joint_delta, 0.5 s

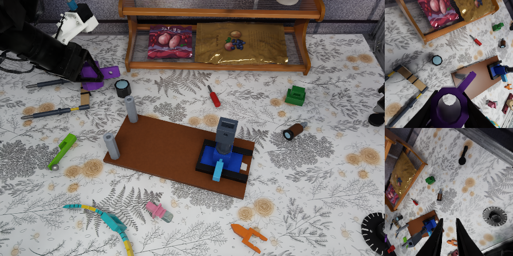R joints -3 67 67 -60 0 46, 281 -322 205, 48 -4 -88, -68 -65 -34, 24. L joints -2 114 96 -53 31 23, 445 204 131, 26 -52 -81, -55 -77 32, 42. Camera -30 4 590, 59 -2 -81, -2 -100 1

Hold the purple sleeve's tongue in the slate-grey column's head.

R500500500500500500499 L448411409469551493458
